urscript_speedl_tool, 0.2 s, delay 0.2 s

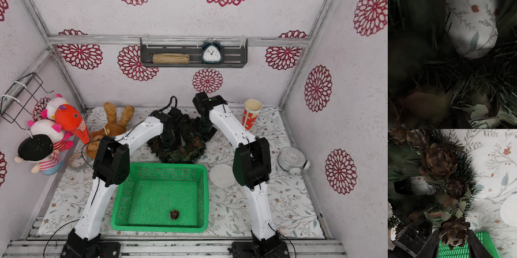R 28 730 564, -20 97 14, 81 24 -53, 38. L -87 823 554, 14 99 6, 98 -15 15, 0. Camera 873, 1 76 65, 100 -1 0

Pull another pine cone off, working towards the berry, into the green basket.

speedl(in_tool([-0.001, 0.002, 0.002, -0.02, 0.00, 0.00]), a=5) # right
rq_move(255) # right
speedl(in_tool([0.000, 0.000, 0.000, 0.00, 0.00, -0.01]), a=5) # left
rq_move(255) # left
